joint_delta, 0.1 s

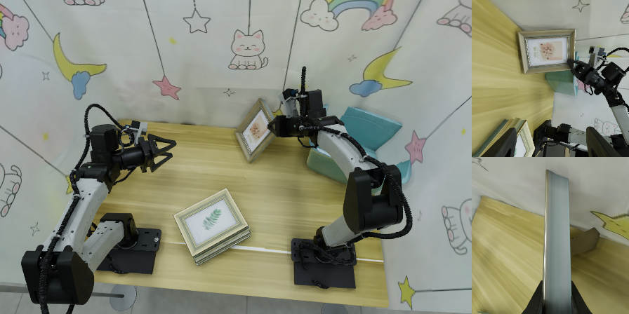R joints 15 90 62 -24 -27 10, 369 -132 160, 41 58 -70, 36 -81 -46, 20. L joints 3 48 30 -20 57 -53, 232 179 209, 47 -82 -34, 11 -33 94, 64. Camera -162 -40 955, 46 3 -89, 7 -100 1

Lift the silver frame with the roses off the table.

R511422494439507513480 L500500500500500500501
